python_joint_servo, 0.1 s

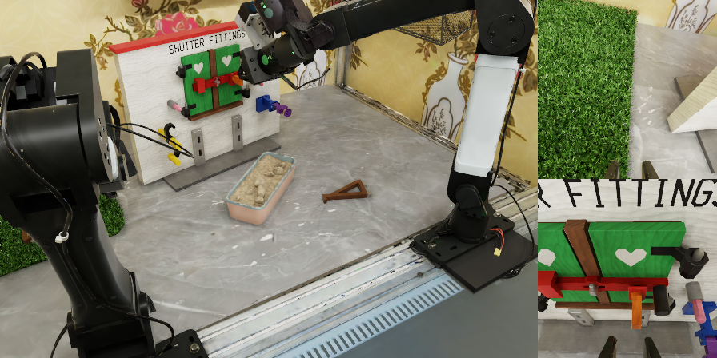R joints 35 93 72 -12 20 14, 419 -67 230, 84 18 -51, 20 -98 -2, 19. L joints -12 78 28 20 -7 -15, 375 256 121, 87 -4 -48, 5 -98 17, 17. Camera -355 291 545, 73 -39 -56, -47 -88 0
right.servo_j([0.612, 1.629, 1.257, -0.213, 0.356, 0.251])
right.gripper.move(0.019)
left.servo_j([-0.211, 1.354, 0.487, 0.357, -0.123, -0.257])
left.gripper.move(0.017)

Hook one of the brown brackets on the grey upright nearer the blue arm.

right.servo_j([0.619, 1.613, 1.250, -0.266, 0.387, 0.267])
left.servo_j([-0.144, 1.406, 0.605, 0.108, -0.223, -0.337])
